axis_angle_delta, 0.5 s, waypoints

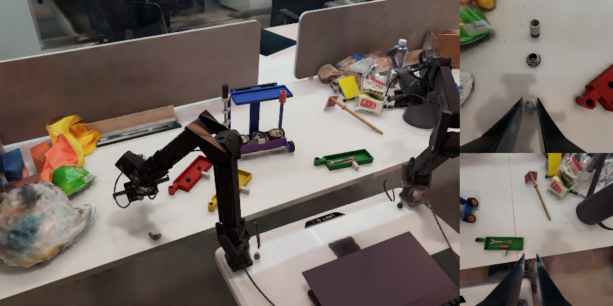R 214 -380 226, 56 -6 -82, -11 -99 0, 17. L 339 491 48, 62 4 -78, 6 -100 -1, 21. Camera -663 619 930, 73 -32 -60, -40 -92 0

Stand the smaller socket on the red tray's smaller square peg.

right position: 0.0 0.0 0.0; rotation: -0.62 -0.70 -0.35 0.1; gripper: 1.6
left position: 6.3 -15.8 3.8; rotation: -0.08 -0.20 0.98 8.9; gripper: 0.4
